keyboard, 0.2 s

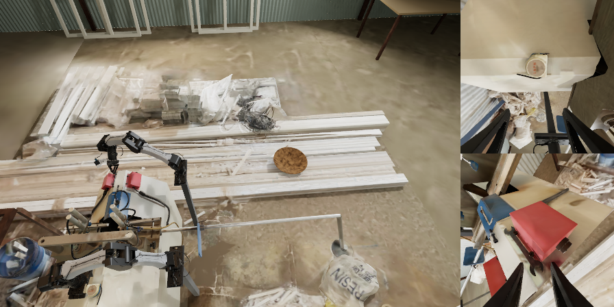R -836 1404 925, -1 73 -69, -61 54 58, 42. L -688 1286 192, 3 100 -2, -7 3 100, 81. Camera 1414, 0 79 61, 100 0 0

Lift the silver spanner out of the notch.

-
